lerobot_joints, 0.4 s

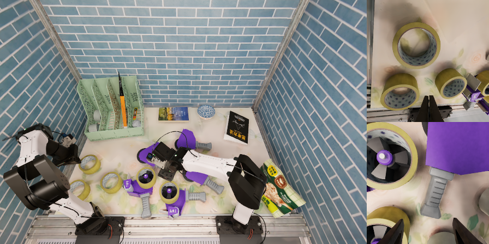R joints 57 99 71 -40 4 -13, 225 22 93, 25 27 -93, 92 -37 14, 64. L joints 37 95 80 -79 15 19, 244 437 139, 8 -25 -96, 32 -91 26, 2. Camera -124 -48 880, 64 -1 -77, -1 -100 1
{"right_j1.pos": 57.2, "right_j2.pos": 99.5, "right_j3.pos": 70.5, "right_j4.pos": -39.6, "right_j5.pos": 4.3, "right_j6.pos": -13.2, "right_grip.pos": 71, "left_j1.pos": 37.4, "left_j2.pos": 95.2, "left_j3.pos": 79.5, "left_j4.pos": -79.4, "left_j5.pos": 14.7, "left_j6.pos": 18.9, "left_grip.pos": 3}

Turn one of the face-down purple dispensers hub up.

{"right_j1.pos": 57.1, "right_j2.pos": 98.3, "right_j3.pos": 65.9, "right_j4.pos": -31.0, "right_j5.pos": 7.1, "right_j6.pos": 2.8, "right_grip.pos": 71, "left_j1.pos": 37.5, "left_j2.pos": 95.6, "left_j3.pos": 79.3, "left_j4.pos": -78.9, "left_j5.pos": 14.1, "left_j6.pos": 17.9, "left_grip.pos": 2}
